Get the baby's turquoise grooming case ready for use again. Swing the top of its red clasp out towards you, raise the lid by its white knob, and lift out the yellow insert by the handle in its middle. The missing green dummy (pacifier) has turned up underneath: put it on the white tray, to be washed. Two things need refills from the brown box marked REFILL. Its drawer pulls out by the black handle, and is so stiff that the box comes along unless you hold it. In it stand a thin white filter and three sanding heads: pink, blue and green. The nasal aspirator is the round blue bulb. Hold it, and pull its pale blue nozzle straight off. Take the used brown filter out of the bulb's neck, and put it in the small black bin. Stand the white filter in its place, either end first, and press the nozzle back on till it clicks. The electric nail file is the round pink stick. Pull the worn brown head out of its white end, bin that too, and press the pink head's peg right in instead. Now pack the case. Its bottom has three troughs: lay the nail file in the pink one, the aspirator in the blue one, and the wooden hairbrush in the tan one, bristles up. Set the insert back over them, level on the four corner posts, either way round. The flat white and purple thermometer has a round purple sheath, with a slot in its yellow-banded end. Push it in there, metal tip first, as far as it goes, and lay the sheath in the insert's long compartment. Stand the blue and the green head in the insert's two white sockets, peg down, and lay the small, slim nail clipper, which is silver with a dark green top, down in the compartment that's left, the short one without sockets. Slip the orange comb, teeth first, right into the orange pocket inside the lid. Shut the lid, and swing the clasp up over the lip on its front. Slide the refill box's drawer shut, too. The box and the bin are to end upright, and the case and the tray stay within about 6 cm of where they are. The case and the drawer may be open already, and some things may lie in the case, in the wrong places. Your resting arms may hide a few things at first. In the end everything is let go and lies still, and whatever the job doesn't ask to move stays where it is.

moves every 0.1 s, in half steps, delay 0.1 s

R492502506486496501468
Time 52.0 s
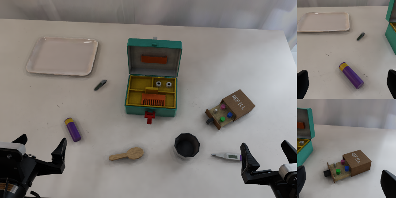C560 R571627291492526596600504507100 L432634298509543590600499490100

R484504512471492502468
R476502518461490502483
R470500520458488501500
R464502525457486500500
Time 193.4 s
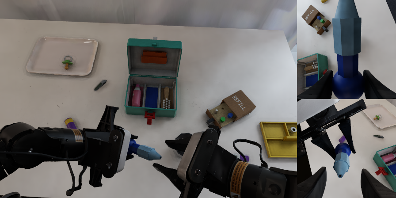C560 R506603278427555541548498588045 L491621288567571522480545413037

L499500508
L499500506
hold
hold
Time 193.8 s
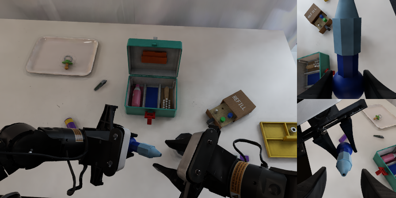C560 R506603278427555541548498588045 L491620289567571523482545413037

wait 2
R488512507
R478520511
R475526514498500501500
R481526514
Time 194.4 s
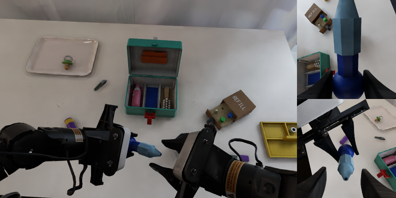C560 R504604279426554541548499588045 L491620289566571524482546413037

R485522514
R487516510
R487512510
R488514511
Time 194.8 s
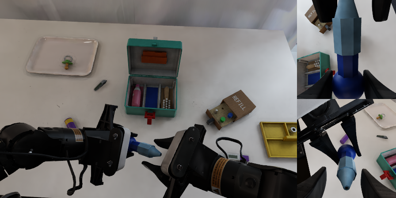C560 R500608281427555540548500588045 L491620289566571524482546413037

R488512511
R491512512
R494510509
R498506507
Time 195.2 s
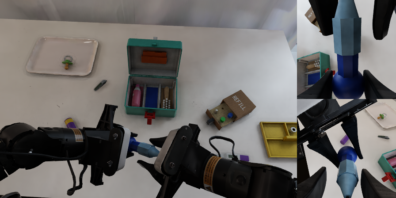C560 R498610282427555540548500588045 L491620289566571524482546413037

R501504504
R504504505
R502504503
R502504503
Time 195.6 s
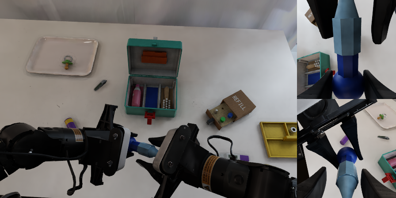C560 R498610282427555540548500588045 L491620289566571524482546413037

R502504503
R502502503
hold
hold
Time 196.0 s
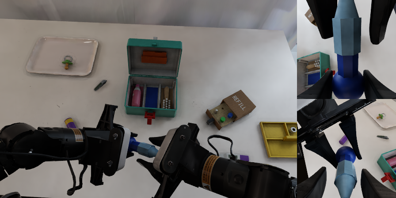C560 R498611283427555541548500588045 L491620289566571524482546413037

hold
hold
R500500500498500501460
R500500500498500501460
R499500498498500501471
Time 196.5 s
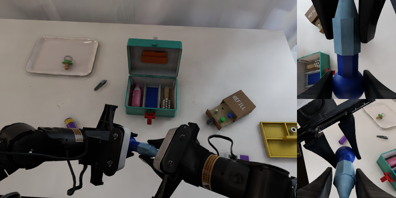C560 R498611283427555541548499588028 L491620289566571524482546413037

R499500498500500500476
R499500498500500500476
R499500498500500500476
R510494493
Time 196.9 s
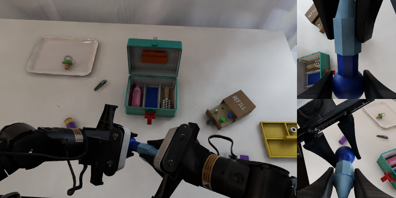C560 R498611283427555541549500587026 L491620289566571524482546413037

R520486487
R540472480
R554462472
R565454464
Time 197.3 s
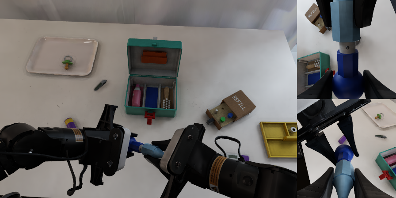C560 R502608281427555541549500587026 L491620289566571524482546413037

R572446459
R550458470
R527472482
R510484493
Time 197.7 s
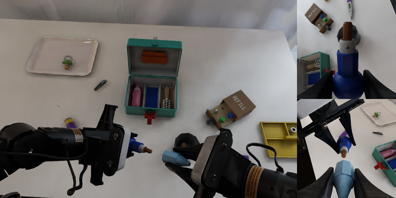C560 R511602276428556541549500587026 L491620289566571524482546413037

R505486496
R503486498
R503486498
R502488499
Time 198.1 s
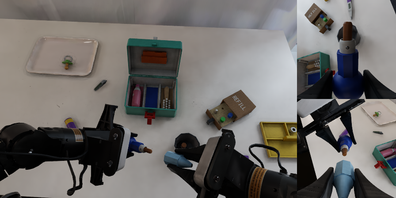C560 R512602276428556541549500587026 L491620289566571524482546413037

R502492499
hold
hold
hold
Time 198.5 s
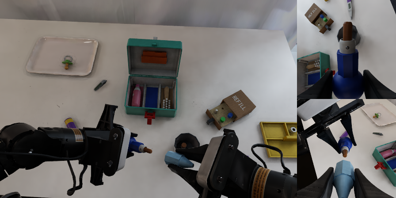C560 R512601275427555541549500587026 L491620289566571524482546413037

hold
R515526504490502487490
R532552506482506476490
R530554503483506478490
R534564502481506474490
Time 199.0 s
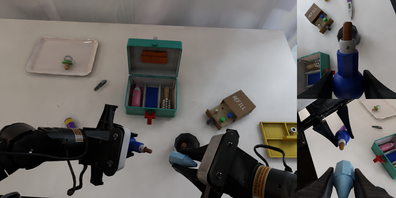C560 R515604276431561539550501586026 L491620289566571524482546413037

R540572503478508471490
R536568501480506473490
R537578500477508470490
R541584502476508468490
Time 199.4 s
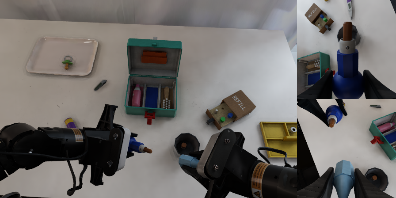C560 R520612277441572536554502584026 L491620289566571524482546413037

R536574501480508473490
R539576498476508471490
R543582500474508469490
R537570500477506472490
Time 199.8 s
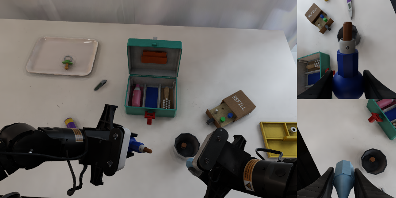C560 R526622278454583531559502581026 L491620289566571524482546413037

R540574497476508471490
R545580496474508469490
R539570496478508474490
R544574495477508472490
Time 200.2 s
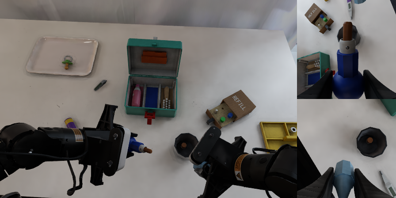C560 R532632279469592523563502578026 L491620289566571524482546413037

R546578495474510469490
R541568494477508472490
R546570495476508471490
R552576496474508469490
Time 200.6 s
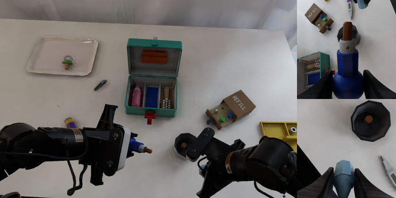C560 R537643279483598513567502574026 L491620289566571524482546413037

R546566495477506472490
R535568494483504480490
R525566494488502487490
R521566494492502489490
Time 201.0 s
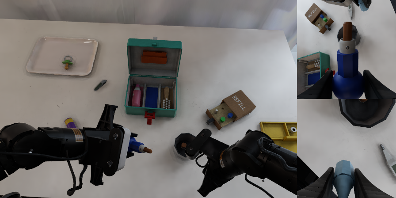C560 R543652279496600503570500571026 L491620289566571524482546413037

R518558494493502490490
R516548495494502492490
R512542493494502495490
R512536493495502496490
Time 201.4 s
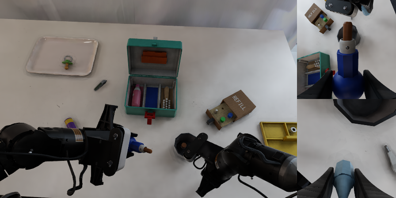C560 R544660280500600501570499572026 L491620289566571524482546413037

R511532492
R511530492
R510530490
R510530490
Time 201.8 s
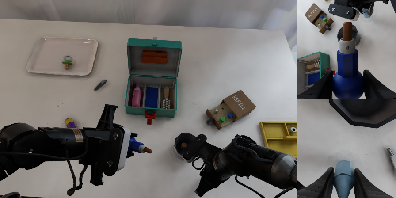C560 R544664280500600501570499571026 L491620289566571524482546413037

R510526490
R512518489
R512514489
R512512489495502496490
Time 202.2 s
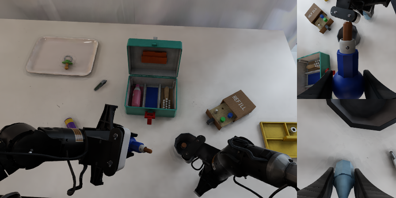C560 R544666280500600501570499571026 L491620289566571524482546413037

R512512489495502496490
R512512489495502496490
R510508490
R505506494
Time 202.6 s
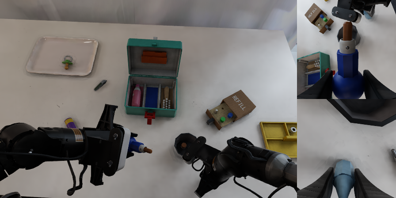C560 R545667279501600500571499571026 L491620289566571524482546413037

R502502496
hold
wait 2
R500500500500500500521
R500500500500500500521
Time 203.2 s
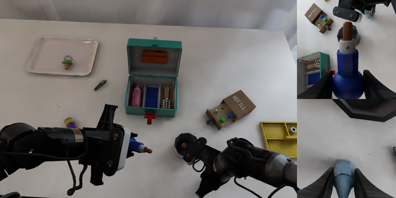C560 R546667279502600499571499571028 L491620289566571524482546413037

R500500500500500500516
hold
hold
hold
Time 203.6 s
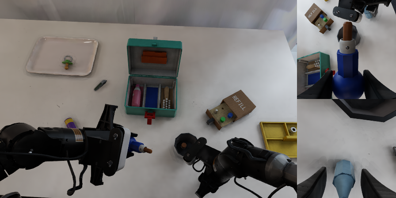C560 R546667279502600499571499571045 L491620289566571524482546413037

hold
R499464498
R497426500501498502500
R483400500510494510500
R468392501516488518500
R456404501522484523500
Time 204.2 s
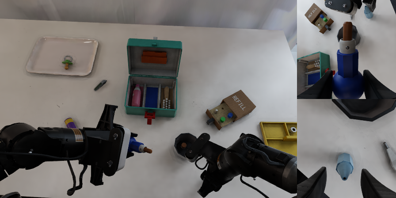C560 R545657279499600502570499571045 L491620289566571524482546413037

R447416500525480526500
R444424502527480530500
R444424502528480531500
R440422503530480533500
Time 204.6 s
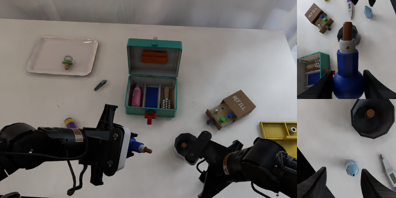C560 R538644279485598514562499578045 L491620289566571524482546413037

R438420504532480533500
R438418507532480533500
R438418507532480533500
R439416508532480533500
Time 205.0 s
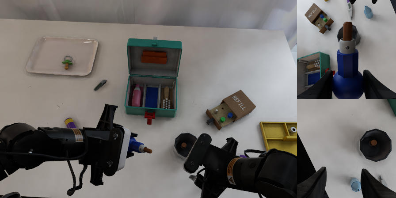C560 R529634278467591525553496585045 L491620289566571524482546413037

R440414507531480534500
R442412506532480536500
R441412504534480535500
R440410503534480535500
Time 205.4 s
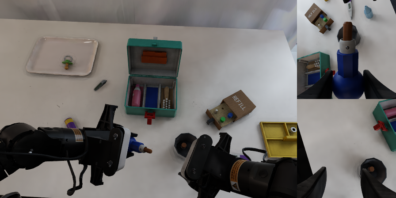C560 R520623278449579534545491589045 L491620289566571524482546413037

R441408504534480535500
R441406504535480536500
R441406502535478536500
R458428501525484526500
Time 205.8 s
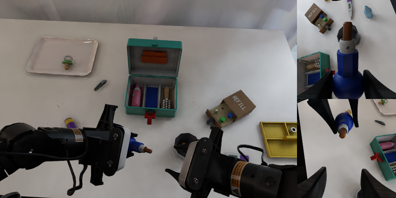C560 R511613279434564539537483591045 L491620289566571524482546413037

R477448500516492518500
R489466498507496512500
R493472498504498509500
R493474498505498506500
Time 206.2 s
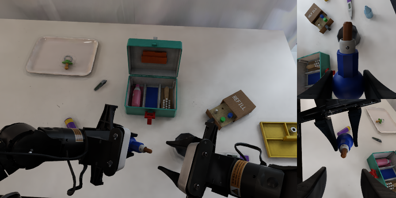C560 R508608279428557540534479592045 L491620289566571524482546413037

R493476498503498508500
R496478501502500506500
R497486500
R499492498
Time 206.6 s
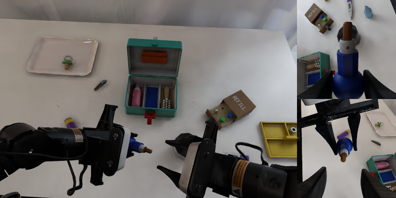C560 R507605279426554540534479592045 L491620289566571524482546413037

hold
hold
hold
hold
R486508505503500500481
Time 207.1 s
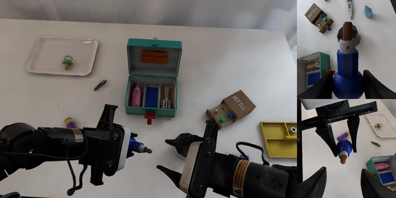C560 R507605279426554540534479592045 L491620289566571524482546413037

R474516509504500499481
R468520511506500501490
R474524509
R480526507
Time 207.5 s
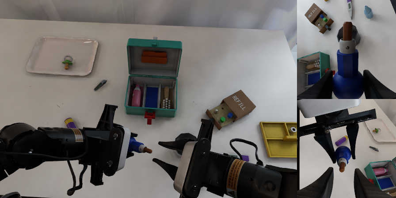C560 R504604280424550542535477591026 L491620289566571524482546413037

R485528506
R486528508
R486528508
R488528507
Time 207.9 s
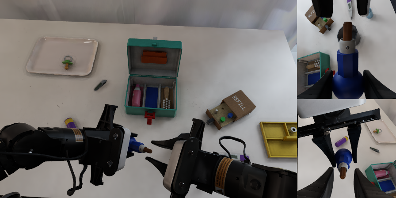C560 R501606281425551542535476591026 L491620289566571524482546413037

R488526507
R492524506
R498520504
R500518503
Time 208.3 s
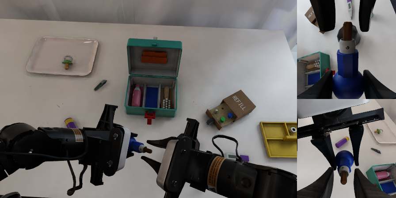C560 R499608282424551542534476591026 L491620289566571524482546413037

R501518502
R501518502
R501518502
R501514502
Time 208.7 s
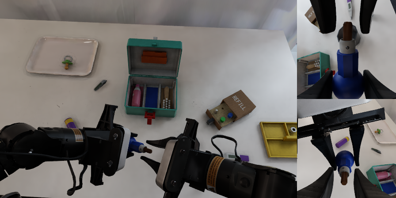C560 R498608282425551541534476591026 L491620289566571524482546413037

R503510500
R503506500
hold
hold
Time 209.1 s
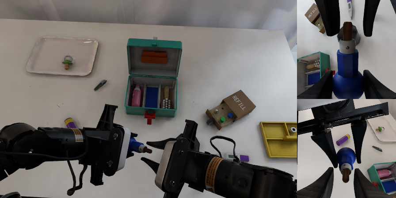C560 R499610282425552541534476591026 L491620289566571524482546413037

hold
hold
R500498500500500500475
R500498500500500500475
R500498500500500500490
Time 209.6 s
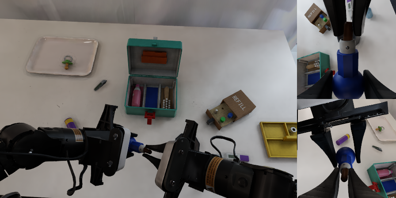C560 R499610282425552541534476591009 L491621289566571523482546413037

R499498498500500500494
R499498498500500500494
R499500498500500500494
R511490494
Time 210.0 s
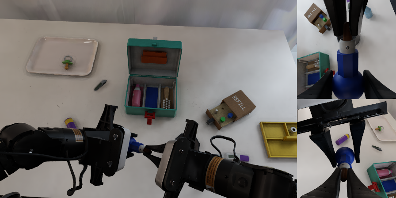C560 R499610282426552542534477591008 L491621289566571523482546413037

R523482488
R548468474
R565456464
R550466473
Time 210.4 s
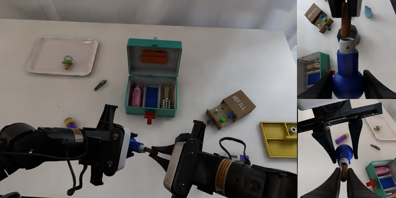C560 R503607280426552542535476591008 L491620289566571524482546413037

R525482484
R507490492
R502490496
R502490496
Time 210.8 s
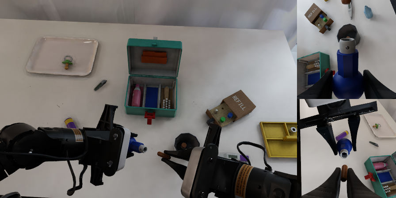C560 R508605278427553542535476591008 L491620289566571524482546413037

R502490496
R500492497
R499494498
hold
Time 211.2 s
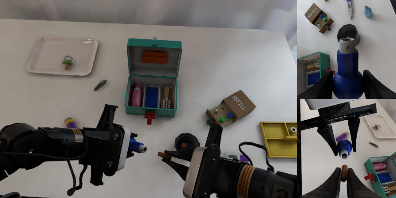C560 R508604277426552542535476591008 L491620289566571524482546413037

hold
hold
R510518510499502486494 L473502510500490500490
R520536523497504472494 L444502522500480500490
R518536521497502472494 L446504518500480500490
